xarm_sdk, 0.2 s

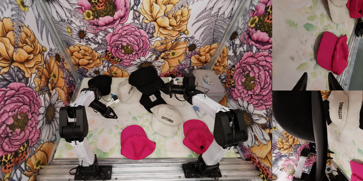R 423 -87 243, 36 90 -22, -19 -16 -97, 5. L 297 198 111, -15 -68 -71, -67 -46 58, 37. Camera -133 58 866, 65 0 -76, -2 -100 -1
right.set_servo_cartesian([422.7, -87.1, 242.7, -102.9, 6.4, -23.4])
right.set_gripper_position(47)
left.set_servo_cartesian([296.5, 198.3, 110.7, 140.6, -22.9, -37.9])
left.set_gripper_position(342)

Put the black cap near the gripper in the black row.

right.set_servo_cartesian([422.6, -87.0, 242.8, -102.9, 6.4, -23.3])
right.set_gripper_position(0)
left.set_servo_cartesian([301.6, 187.5, 130.6, 153.6, -37.6, -49.5])
left.set_gripper_position(453)
